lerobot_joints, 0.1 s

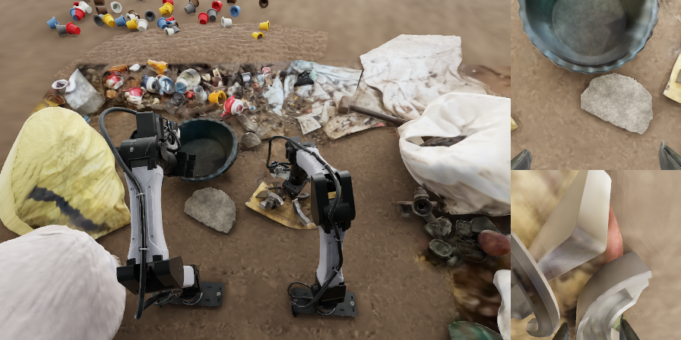R joints 13 121 91 -62 0 -45, 380 -120 31, -3 -1 -100, 85 -52 -2, 34. L joints 12 78 99 -84 6 10, 280 253 306, 47 0 -88, 1 -100 1, 92. Camera -164 -3 964, 56 3 -82, 7 -100 0
{"right_j1.pos": 13.1, "right_j2.pos": 121.1, "right_j3.pos": 91.5, "right_j4.pos": -62.5, "right_j5.pos": 0.3, "right_j6.pos": -45.0, "right_grip.pos": 37, "left_j1.pos": 12.1, "left_j2.pos": 78.3, "left_j3.pos": 99.4, "left_j4.pos": -84.1, "left_j5.pos": 6.2, "left_j6.pos": 10.4, "left_grip.pos": 100}

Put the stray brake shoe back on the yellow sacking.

{"right_j1.pos": 13.2, "right_j2.pos": 120.8, "right_j3.pos": 91.6, "right_j4.pos": -62.5, "right_j5.pos": 0.5, "right_j6.pos": -44.8, "right_grip.pos": 22, "left_j1.pos": 12.1, "left_j2.pos": 78.3, "left_j3.pos": 99.4, "left_j4.pos": -84.1, "left_j5.pos": 6.2, "left_j6.pos": 10.4, "left_grip.pos": 100}
